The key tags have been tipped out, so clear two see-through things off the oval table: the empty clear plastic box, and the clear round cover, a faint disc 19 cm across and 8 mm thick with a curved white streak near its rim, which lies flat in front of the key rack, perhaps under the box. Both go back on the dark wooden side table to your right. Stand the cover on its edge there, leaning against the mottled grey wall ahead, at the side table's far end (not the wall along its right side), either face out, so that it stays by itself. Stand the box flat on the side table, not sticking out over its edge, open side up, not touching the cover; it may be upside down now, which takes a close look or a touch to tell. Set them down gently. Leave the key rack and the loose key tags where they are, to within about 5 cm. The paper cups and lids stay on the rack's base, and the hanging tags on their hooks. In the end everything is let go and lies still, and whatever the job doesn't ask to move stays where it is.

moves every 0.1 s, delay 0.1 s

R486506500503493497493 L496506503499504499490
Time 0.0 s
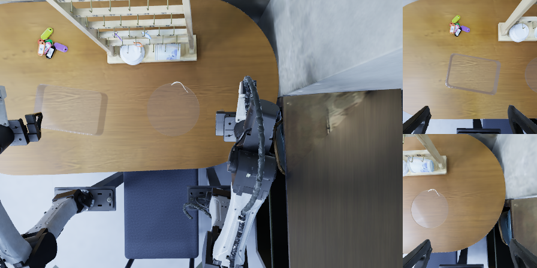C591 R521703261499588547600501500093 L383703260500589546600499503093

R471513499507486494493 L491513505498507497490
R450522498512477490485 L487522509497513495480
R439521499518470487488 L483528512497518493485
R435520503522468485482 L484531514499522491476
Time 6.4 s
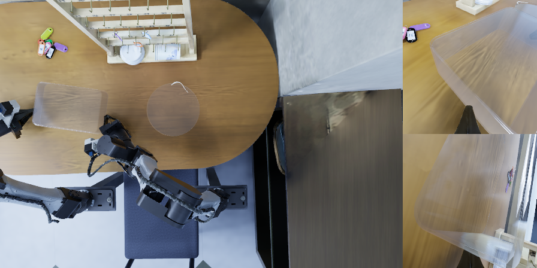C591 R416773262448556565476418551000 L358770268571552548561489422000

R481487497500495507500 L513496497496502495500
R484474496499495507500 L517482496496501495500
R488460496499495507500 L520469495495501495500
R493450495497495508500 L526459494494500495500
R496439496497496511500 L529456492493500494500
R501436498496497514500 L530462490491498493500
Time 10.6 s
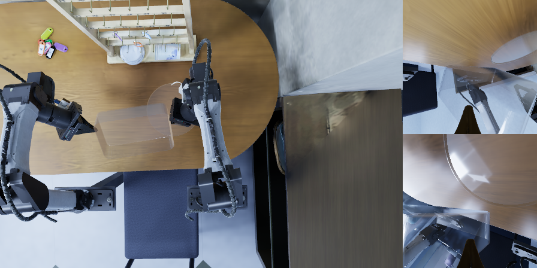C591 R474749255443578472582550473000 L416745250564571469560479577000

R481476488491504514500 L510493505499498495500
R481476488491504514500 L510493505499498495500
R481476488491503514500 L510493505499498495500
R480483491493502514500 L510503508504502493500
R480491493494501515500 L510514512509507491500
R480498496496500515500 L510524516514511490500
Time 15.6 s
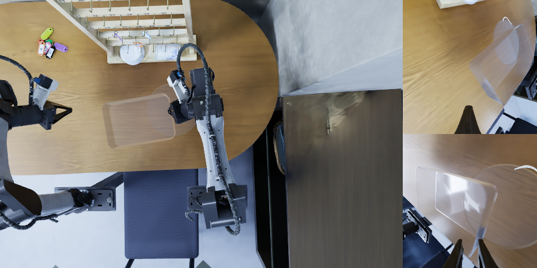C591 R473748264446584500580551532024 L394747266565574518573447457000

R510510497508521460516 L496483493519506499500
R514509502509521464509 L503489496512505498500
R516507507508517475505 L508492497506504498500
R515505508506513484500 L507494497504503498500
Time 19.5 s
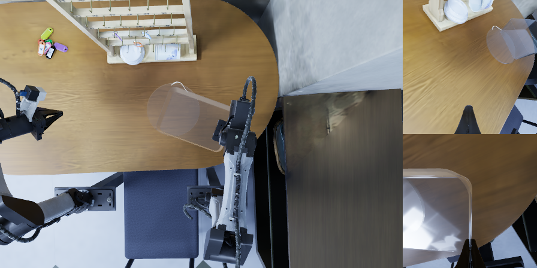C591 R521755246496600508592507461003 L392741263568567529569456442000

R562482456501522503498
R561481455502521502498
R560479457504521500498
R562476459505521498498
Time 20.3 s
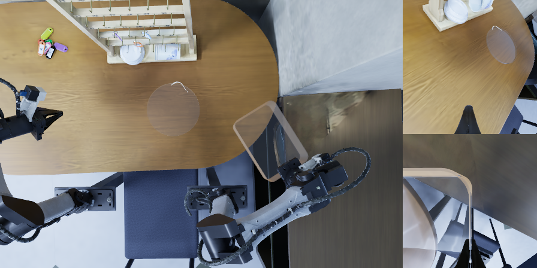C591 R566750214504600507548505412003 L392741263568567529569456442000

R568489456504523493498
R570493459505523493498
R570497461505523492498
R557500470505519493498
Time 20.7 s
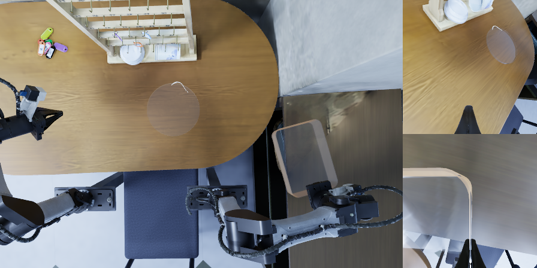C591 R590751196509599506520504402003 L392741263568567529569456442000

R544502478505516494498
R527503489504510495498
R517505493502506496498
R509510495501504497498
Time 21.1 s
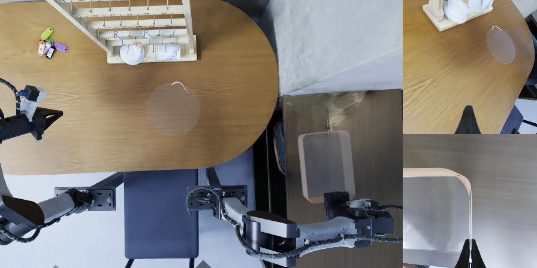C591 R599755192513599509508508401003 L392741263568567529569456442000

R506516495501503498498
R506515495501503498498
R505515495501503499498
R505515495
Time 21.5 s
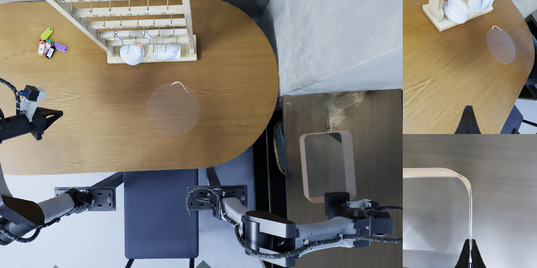C591 R600755192515598509508508401003 L392741263568567529569456442000

R505514495
R505514495
R505515495
R505515495
R505515495
R505513495500503500540
R505512495501503500540
R504492495501502500528
R503463496
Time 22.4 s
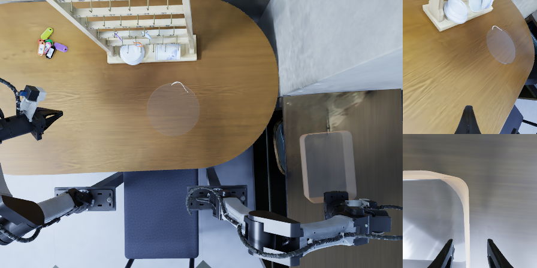C591 R600759191513599508507508400042 L392741263568567529569456442000

R498442502500501499500
R489431507499500500500
R461452524495498506500
R438472540491495509500
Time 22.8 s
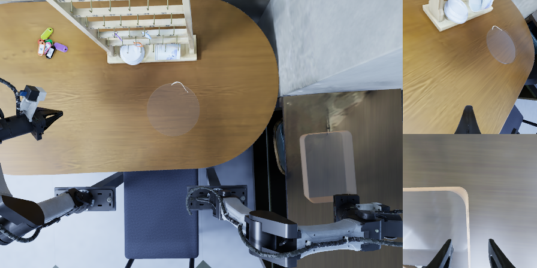C591 R603747192517598506506506400044 L392741263568567529569456442000

R423490552490493511505
R421500552490493510505
R426504546492494507514
R430504545494494504512
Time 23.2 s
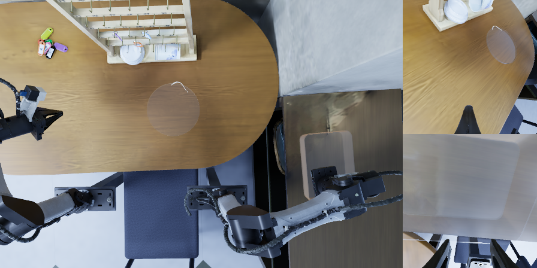C591 R583746212507600499519497402051 L392741263568567529569456442000

R432504545497493502518
R434504546499493501512
R435505545501492501518
R437506546503492501513
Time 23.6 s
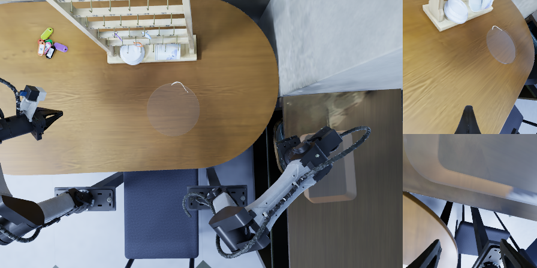C591 R558751232503600494537493407077 L392741263568567529569456442000

R437506547505491501507
R435506548507491501500
R434506548508491501500
R433507548507491502500
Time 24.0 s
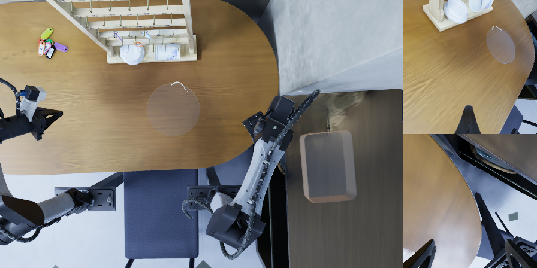C591 R539754247505600497551495414083 L392741263568567529569456442000

R433509548507491502500
R433509550507490501500
R434505554509490498500
R436502559511490496500
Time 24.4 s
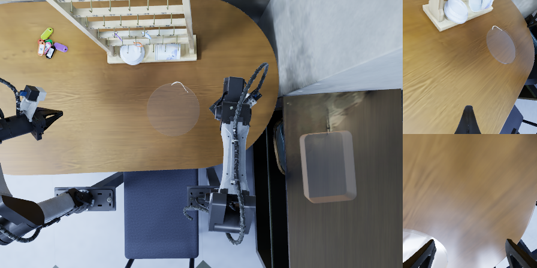C591 R516761261505600501566497424083 L392741263568567529569456442000

R440502559513492493500
R445504558513493491500
R458501548512495491500
R470499541511497492500
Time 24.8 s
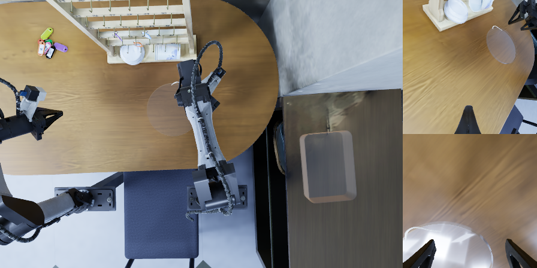C591 R494766278510599511576499435083 L392741263568567529569456442000

R488500525508500495500
R498503515506501497500
R503508508504501498500
R504514504
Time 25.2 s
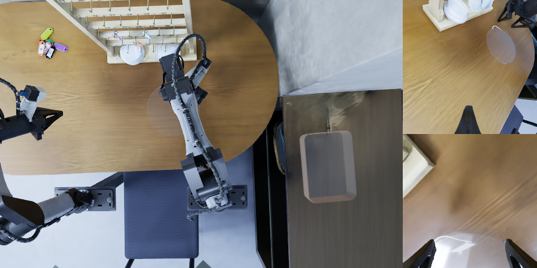C591 R488768285514597518577501437083 L392741263568567529569456442000

R503517501
R503516501
R502511502
R502508503
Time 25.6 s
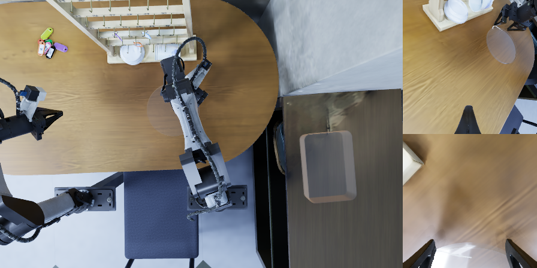C591 R488775285515597519577500436083 L392741263568567529569456442000

R502507502
R503510500
R502510499
R502510498
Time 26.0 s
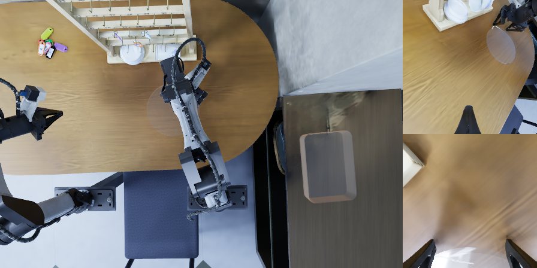C591 R488775286516597520577501437083 L392741263568567529569456442000

R502509498
R502509497
R502510497497501500500
R502509497497501500500
R502509497497501501500
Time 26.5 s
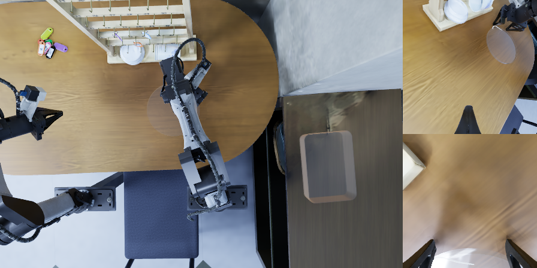C591 R488775286516596521577501436083 L392741263568567529569456442000

R502509497497500501500
R500505494497500501500
R498499492497500501500
R489500481495493501500
R481500470493485502500
R471500458491477504500
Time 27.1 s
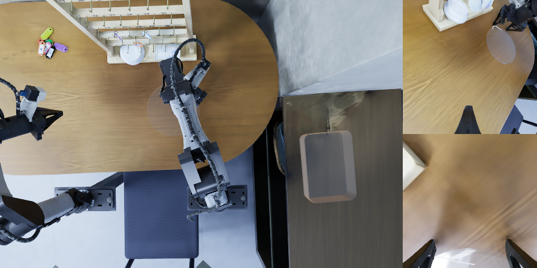C591 R487775286517596522578501438083 L392741263568567529569456442000

R467500449489472505500
R468500444488472505500
R471499442489474504500
R476499440490480503500
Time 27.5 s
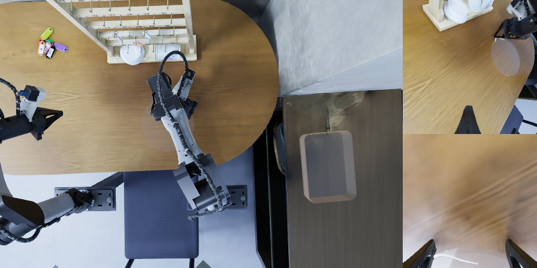C591 R477775274509597521590501457083 L392741263568567529569456442000

R480499439491485502500
R484499439492490502500
R487499439492494502500
R491498446493498501500
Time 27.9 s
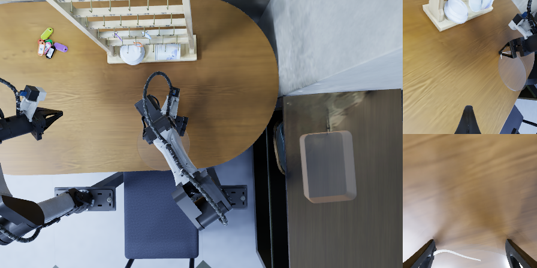C591 R469775257505598519596501474083 L392741263568567529569456442000

R494498452493500501500
R498484471494502501500
R502470486494503500500
R502459492497499496500
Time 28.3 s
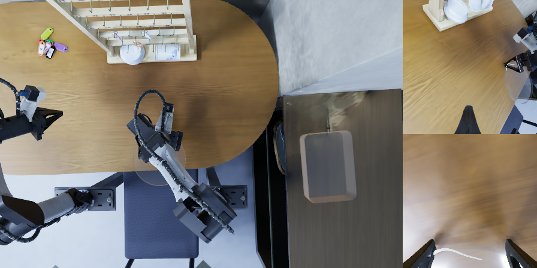C591 R466775246504599515597500476083 L392741263568567529569456442000

R498450494501494494500
R497460477506484484487
R498472460510476474487
R500482449513471466482
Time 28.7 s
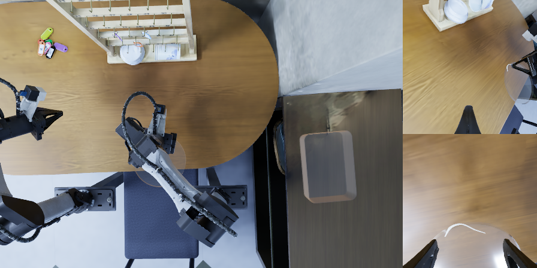C591 R462765242509598518599494486075 L392741263568567529569456442000

R502483450516471464489
R506483456519472464484
R506481460522472465489
R507480463524471467488
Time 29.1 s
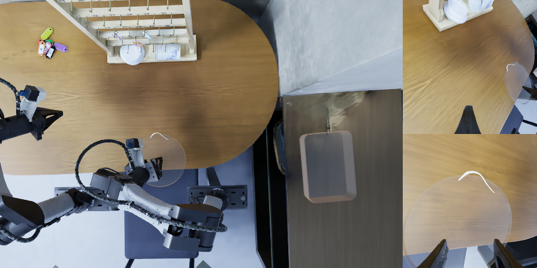C591 R456765222529588538590462520053 L392741263568567529569456442000

R506480464525470468494
R507482467526470469500
R507483469527470469500
R508488473528469470500
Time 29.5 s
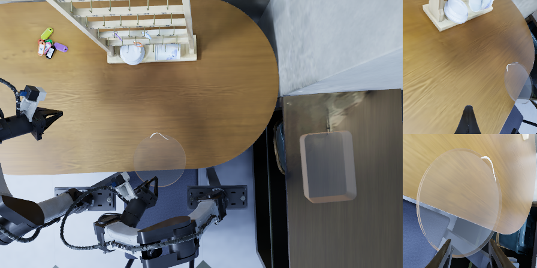C591 R456766206533566567562431537044 L392741263568567529569456442000

R509491476529468471500
R512497483529468472500
R514502489529468471500
R515501497526474474500
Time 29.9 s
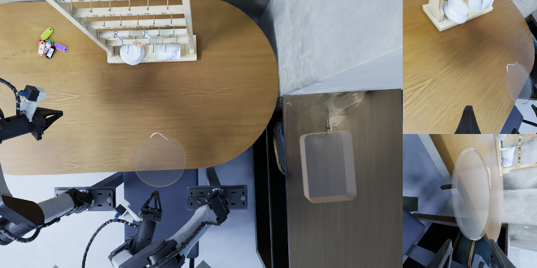C591 R458772195517538591527410533044 L392741263568567529569456442000

R511500499522478478500
R504492501515487486500
R500487502509494492500
R498485502506498495500
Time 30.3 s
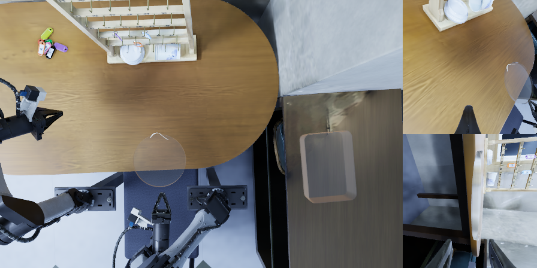C591 R463776194501519598503402519044 L392741263568567529569456442000

R499485502505500495500
R500485502505500495500
R500485503505501495500
R500485502505500495500
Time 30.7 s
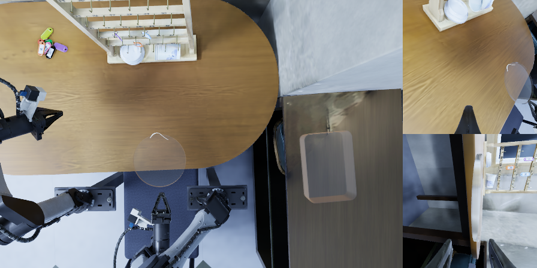C591 R462776194500519598504402519044 L392741263568567529569456442000

R500486501504500495500
R500489501503500496500
R500492500502500497500
R500495500
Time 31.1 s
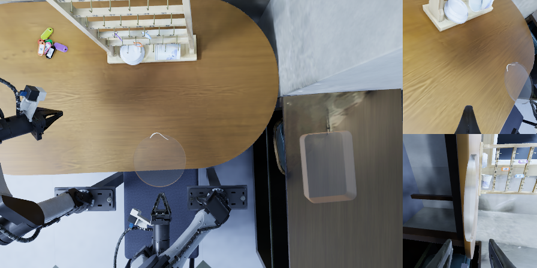C591 R462773195500515599500401515044 L392741263568567529569456442000

R500497500
hold
hold
hold
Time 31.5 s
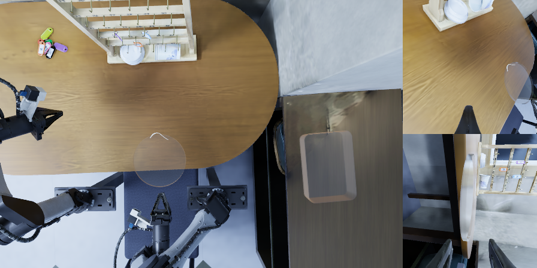C591 R462772195500514599498401514044 L392741263568567529569456442000

hold
hold
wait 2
R500502509
R499504518
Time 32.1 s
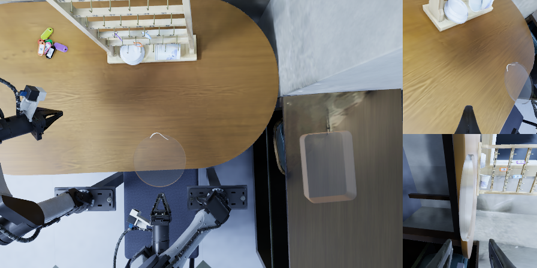C591 R462772195500514599499401514044 L392741263568567529569456442000

R499504517
R497506516
R495507513499498503500
R496507514499498503500
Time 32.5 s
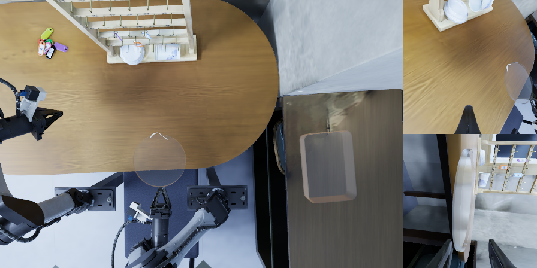C591 R463772201503513599497401513044 L392741263568567529569456442000

R496507512499498503500
R497507510498498502500
R496507508498498502500
R496506508498498503500
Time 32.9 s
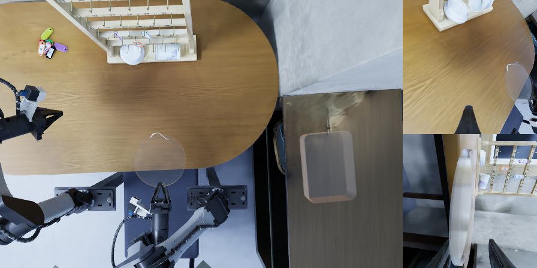C591 R462772205502513599497401513044 L392741263568567529569456442000

R497506508499499503500
R497506508
R497506505
R498505503
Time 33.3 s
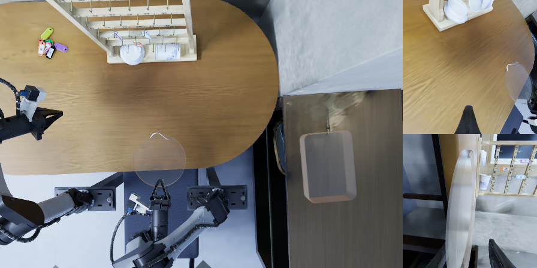C591 R462773207502513599498401513044 L392741263568567529569456442000

R499505501499498502460
R499505500499498501460
R499505500499499502477
R499506499498499503493
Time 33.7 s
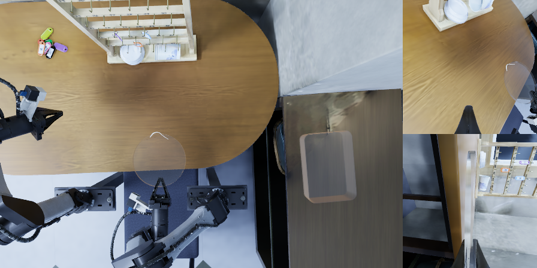C591 R462773208501513599497401513008 L392741263568567529569456442000

R499506499498500503493
R499507499498500503493
R499507499498500503493
R499506499498500503493
R499506499498500503493
R499506499498500503493
R499506499498500503493
R499506499498500503493
R499506499498500503493
R499506499498500503493
R498490499498500503493
R498473498497501503493
